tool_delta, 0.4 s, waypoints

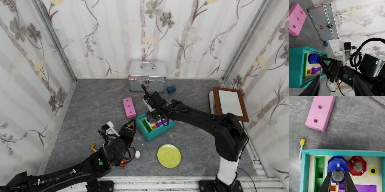R 44 762 474, -25 87 43, 85 -2 53, 24. L -56 667 363, 32 14 93, 23 -97 7, 55. Camera 881, 0 78 63, 100 0 0

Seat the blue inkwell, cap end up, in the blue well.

R497500509500500500476 L500500500500500500501
